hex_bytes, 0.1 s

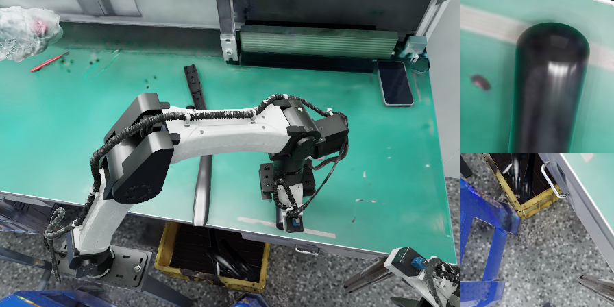R 235 608 74, -42 82 38, 65 -1 76, 36. L 58 670 279, -1 100 -9, -100 -2 -6, 60. Camera 717, -8 86 51, 100 9 0

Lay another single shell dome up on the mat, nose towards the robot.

8008008008008008009E974884377B84180565A4CE
